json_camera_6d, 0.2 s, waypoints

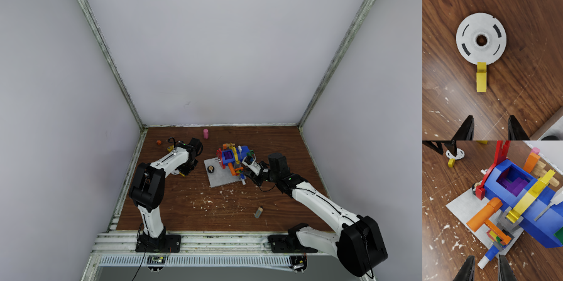R 177 155 840, -61 1 79, 56 -71 43, 26. L -137 168 954, -17 48 86, 60 -64 47, 38. Camera 910, -2 -64 -77
{"right": {"position": [0.177, 0.155, 0.840], "rotation": [-0.567, -0.704, -0.428, 0.555, -0.710, 0.432], "gripper": 0.026}, "left": {"position": [-0.137, 0.168, 0.954], "rotation": [-0.779, -0.600, 0.183, 0.605, -0.642, 0.472], "gripper": 0.038}}

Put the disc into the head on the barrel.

{"right": {"position": [0.178, 0.155, 0.840], "rotation": [-0.566, -0.704, -0.429, 0.555, -0.710, 0.433], "gripper": 0.026}, "left": {"position": [-0.147, 0.176, 0.952], "rotation": [-0.774, -0.605, 0.188, 0.606, -0.622, 0.496], "gripper": 0.038}}
